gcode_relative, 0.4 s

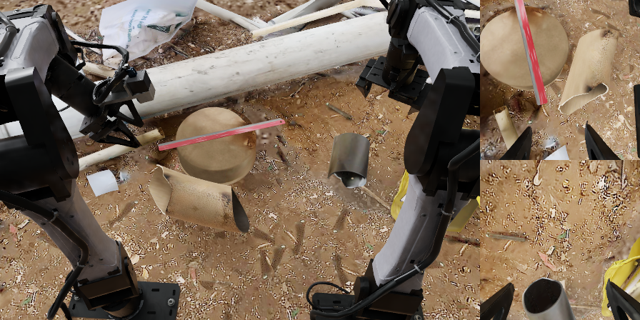R 415 -288 133, 16 -19 -97, -52 -85 8, 91. L 277 228 160, -5 -61 -79, -99 -10 14, 51. Camera -125 2 699, 54 3 -84, 6 -100 0

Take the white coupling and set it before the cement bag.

T1 G91 G1 X23.9 Y-28.8 Z5.8 A-3.7 B-4.4 C-7.6 S91.8
T2 G91 G1 X-4.5 Y2.3 Z-8.2 A1.2 B0.5 C-3.4 S44.8
